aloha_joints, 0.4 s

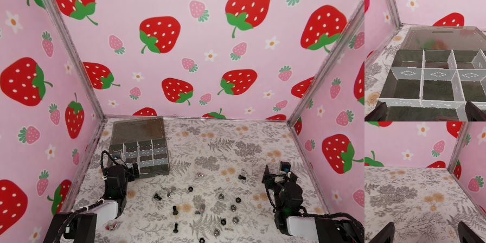R joints -1 85 13 60 10 -5, 363 -344 123, 96 -20 -20, -18 -98 12, 77. L joints -1 84 23 35 -13 -4, 376 339 100, 88 22 -42, 23 -97 -2, 95. Camera -55 53 890, 67 2 -75, 3 -100 0
[-0.009, 1.459, 0.401, 0.608, -0.230, -0.075, 1.00, -0.021, 1.485, 0.232, 1.052, 0.172, -0.093, 0.81]

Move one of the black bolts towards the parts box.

[-0.009, 1.459, 0.401, 0.608, -0.230, -0.075, 1.00, 0.131, 1.303, 0.592, 0.135, 0.218, -0.480, 0.44]
